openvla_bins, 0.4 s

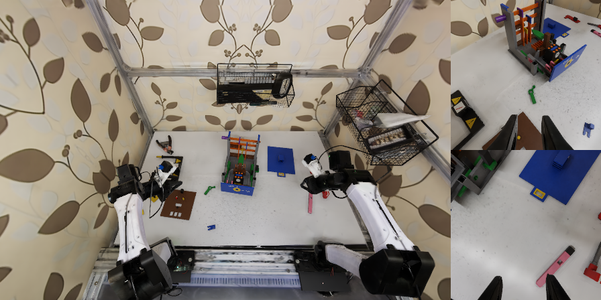R 350 143 797, -25 23 94, 91 -28 31, 41. L -194 125 750, 66 -13 74, 65 60 -48, 26. Camera 889, -1 -63 -78

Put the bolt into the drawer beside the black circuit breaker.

142 150 139 93 159 160 103 128 128 128 127 127 128 71
